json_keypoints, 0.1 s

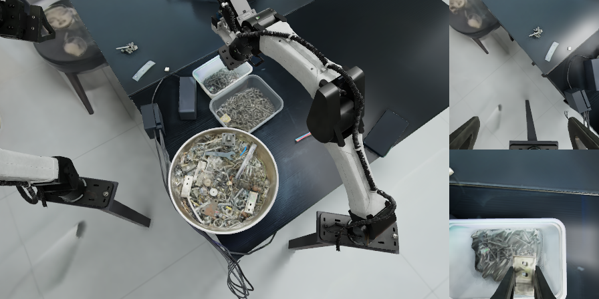R 441 16 99, 34 30 -89, 71 -70 4, 20. L 272 432 319, 46 0 -89, -1 -100 -1, 94. Camera -118 -46 770, 37 5 -93, 14 -99 0
{"right": {"points": [399.6, -20.7, 205.3, 426.9, 29.6, 97.9, 455.1, 1.5, 99.4]}, "left": {"points": [216.2, 431.8, 425.1, 271.5, 374.9, 318.5, 272.2, 488.9, 319.1]}}

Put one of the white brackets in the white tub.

{"right": {"points": [405.3, -18.9, 215.3, 444.1, 29.9, 112.3, 458.2, 15.6, 112.8]}, "left": {"points": [216.1, 431.7, 425.1, 271.3, 374.9, 318.5, 272.1, 488.9, 319.1]}}
